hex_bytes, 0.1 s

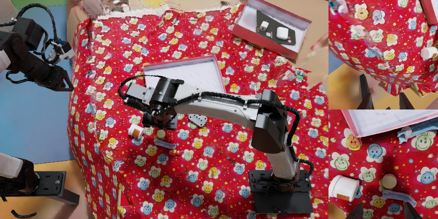R -7 796 326, -5 99 15, 99 6 -11, 50. L -299 716 414, 40 91 4, 83 -35 -43, 34. Camera 894, 1 90 43, 100 -1 0

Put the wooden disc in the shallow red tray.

7FC8038087FA7F580A75E8008008008008008009FA
